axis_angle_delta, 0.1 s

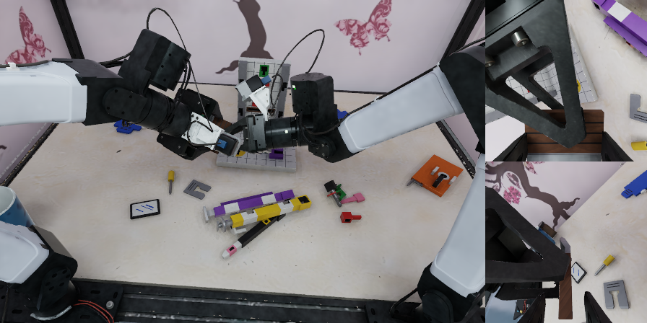R 270 58 158, 2 98 -22, 71 -17 -69, 37. L 275 82 171, 55 -48 -68, -58 37 -73, 65. Camera -193 5 543, 72 2 -69, 5 -100 3

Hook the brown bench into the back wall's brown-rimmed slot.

right position: 0.5 0.1 0.3; rotation: 0.23 -0.54 -0.81 1.9; gripper: 3.6
left position: 0.0 0.0 0.0; gripper: 2.5
